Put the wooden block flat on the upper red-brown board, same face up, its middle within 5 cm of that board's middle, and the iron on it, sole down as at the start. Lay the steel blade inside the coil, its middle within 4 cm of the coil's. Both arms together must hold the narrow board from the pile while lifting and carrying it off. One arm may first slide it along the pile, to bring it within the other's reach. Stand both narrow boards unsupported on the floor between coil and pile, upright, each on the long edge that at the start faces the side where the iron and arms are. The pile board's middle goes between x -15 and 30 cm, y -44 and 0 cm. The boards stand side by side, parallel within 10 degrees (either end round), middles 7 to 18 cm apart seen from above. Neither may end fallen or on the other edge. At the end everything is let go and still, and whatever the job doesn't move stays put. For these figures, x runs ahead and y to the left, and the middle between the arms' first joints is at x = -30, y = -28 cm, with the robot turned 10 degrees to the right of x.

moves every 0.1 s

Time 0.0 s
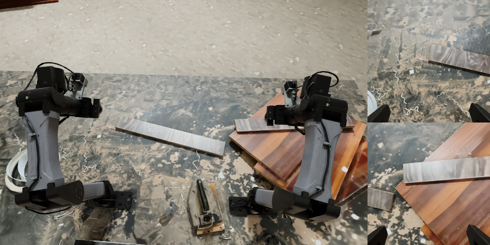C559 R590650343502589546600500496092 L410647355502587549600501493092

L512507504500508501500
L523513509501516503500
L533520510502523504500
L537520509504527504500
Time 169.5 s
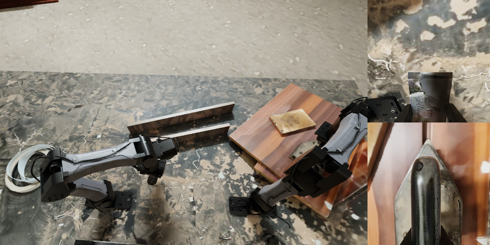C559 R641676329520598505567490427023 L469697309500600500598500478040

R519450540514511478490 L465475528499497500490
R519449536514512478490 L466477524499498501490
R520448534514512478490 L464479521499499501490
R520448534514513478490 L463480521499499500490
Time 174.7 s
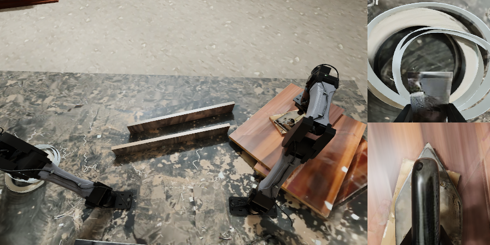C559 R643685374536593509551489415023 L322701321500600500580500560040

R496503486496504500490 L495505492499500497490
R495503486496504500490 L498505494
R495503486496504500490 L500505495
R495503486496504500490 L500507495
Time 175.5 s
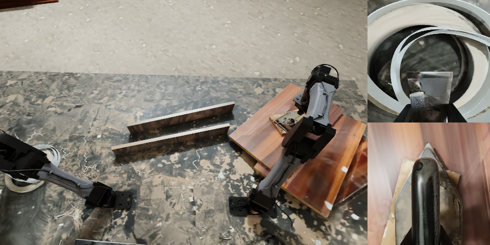C559 R643685374536593509551489415023 L321705321501600499579500561040

R496504486496504500490 L500503495
R496504486496504500490 L500503495
R496503486496504500490 L501503495
R496503486496504500490 L502503495
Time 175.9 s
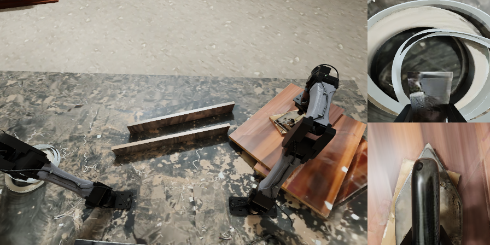C559 R643685374536593510551489415023 L321705321500600500579500561040

R497504486496504500490 L502503495
R497503486496504500490 L502503495
R496504486496504500490 L502502495
R496504486496504500490 L502502495
R496504486496504500490 L502502495
R496504486496504501490 L502502495
R496503486496504501490 L502502495
R496503486496504501490 L502502495
R496503488497503500514 L501510497
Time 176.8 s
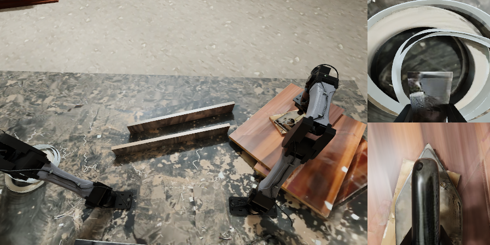C559 R643685374536593510551489415023 L321705321500600500579500561040

R496503491498503500500 L500517499
R496502490499503500524 L501523500
R498498493502502499513 L502524501
R498497494504502499530 L501522501
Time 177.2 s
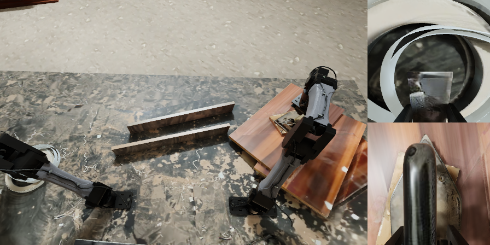C559 R641687372535594507552487415047 L322710320503600499580499561040

R499495497506501498524 L499519502
R499493499508501497531 L497519502
R499492499508501497519 L497520502
R495483499509500498511 L499520502
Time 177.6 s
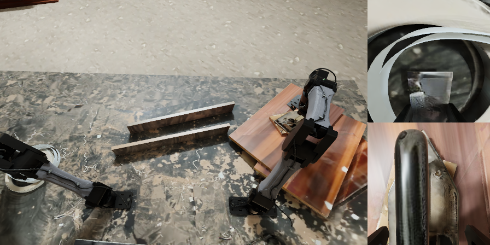C559 R640686369536593509551488415089 L322717320502600499580499561040

R492475499509500498500 L501520501
R489468499509500498500 L501514501
R486466498508499499500 L501508501
R484468491507499500500 L500504502
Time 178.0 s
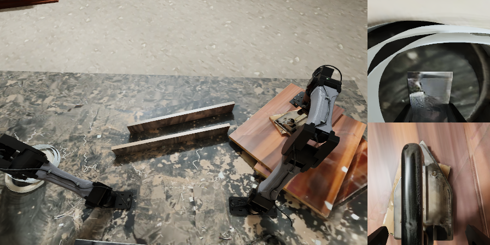C559 R639679368539591514551492414090 L323721320502600499580499560040

R481467486507499501500 L500502502
R477467478507499501500 L501502501
R476472473506498501500 L501502501
R477482473503498502500 L501502501
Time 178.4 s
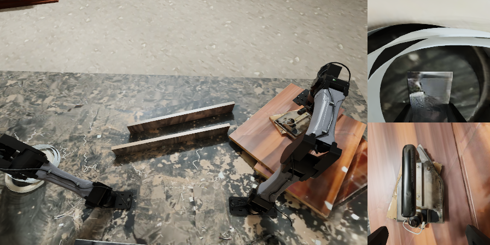C559 R636667362541589520551496414090 L322721320502600499580499560040

R480491478502498503500 L502502501
R484497483501499503500 L502502501
R486501485501498504500 L502502501
R488500487501499503500 L502502501
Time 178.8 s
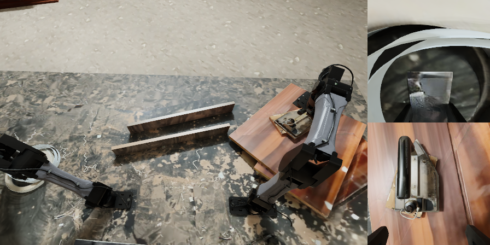C559 R632663356541588522552497414090 L322721320501600499580499560040

R489499489501498503500 L502502501
R489499491501498503500 L502502501
R490500492501498503500 L502502501
R489501491501498503500 L502502500
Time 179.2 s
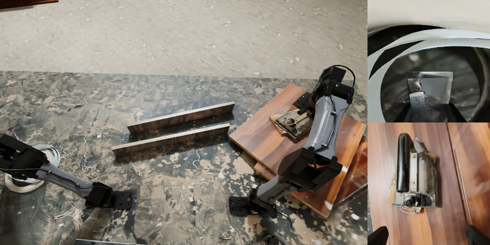C559 R630661354541588523552498415090 L322721320501600499580499560040

R490501491501499503500 L502502500
R491502493501499503500 L502502500
R493503496 L502502500
R494505497 L502502499
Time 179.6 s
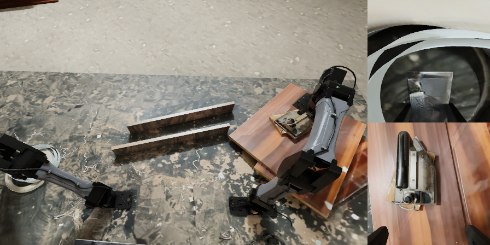C559 R629660352541588524553498415090 L322721320501600499580499560040

R494505498 L502502499
R495505498 L502502499
R495505498 L502501500
R495505498 L502501500
R495505498 L502501500
R495505498 L502501499
R495505498 L502501499
R496502499 L502501499
L502501500
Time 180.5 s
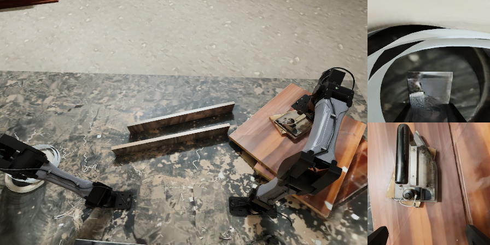C559 R627661351539589523553499415090 L322721320501600499580500560040

L502501500
L502501500
L502501499
L502501499
L502501499
L502501500
L502501500
L502501500
L502501499500500499505
L502501499
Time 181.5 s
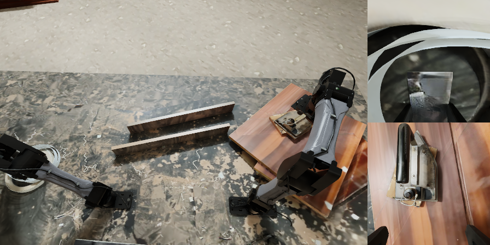C559 R627661351538589524553500415090 L322721320501600499580500560040

L503501499500500499514
L505500499500500499510
L507490498500500499511
L511482498
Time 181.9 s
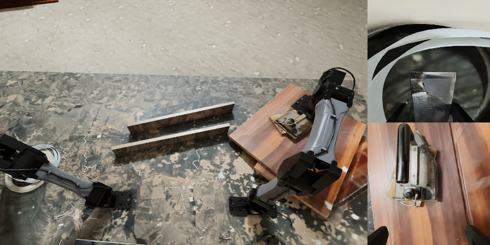C559 R627661351538589524553500415090 L322721320500600499579500561052

L511470498
L510458498
L507446500
L501436503503499503500
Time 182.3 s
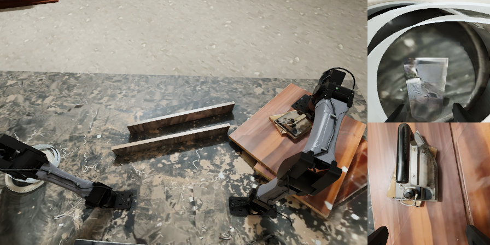C559 R627661351538589524553500415090 L324717319505600497579498561054

L504431502505497506500
L512432499506495507500
L524434495509492508510
L532436492511489509510
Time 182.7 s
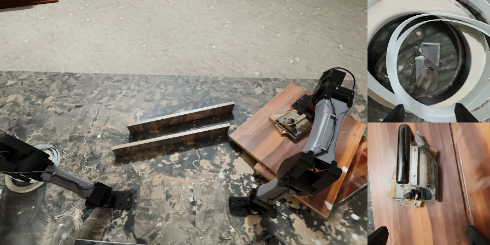C559 R627661351538589524553500415090 L326702318497600502578501563061

L541440488512487509511
L540442486514485510506
L527457491511488507500
L514471497508492505500
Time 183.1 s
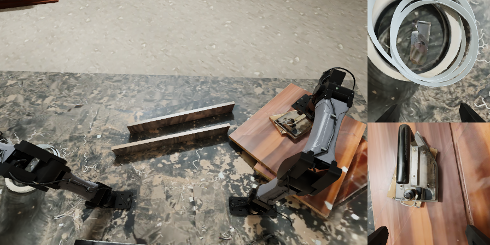C559 R627661351538589524553500415090 L337689314489599509571502570069

L504484502505496502500
L503491502504497500500
L502490502504497501500
L502490502504497501500
